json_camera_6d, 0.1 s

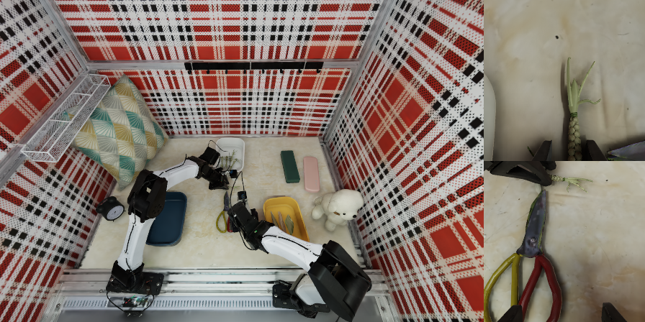R -6 223 851, -20 -7 98, 98 -12 19, 55. L -76 122 1012, 56 48 68, -4 83 -55, 22. Camera 892, 0 -61 -79
{"right": {"position": [-0.006, 0.223, 0.851], "rotation": [-0.105, -0.990, -0.089, 0.975, -0.121, 0.186], "gripper": 0.055}, "left": {"position": [-0.076, 0.122, 1.012], "rotation": [0.831, -0.282, -0.480, -0.037, 0.832, -0.554], "gripper": 0.022}}

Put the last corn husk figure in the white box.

{"right": {"position": [-0.007, 0.199, 0.833], "rotation": [-0.088, -0.988, -0.124, 0.974, -0.112, 0.199], "gripper": 0.055}, "left": {"position": [-0.078, 0.140, 1.023], "rotation": [0.858, -0.275, -0.433, -0.030, 0.816, -0.577], "gripper": 0.008}}
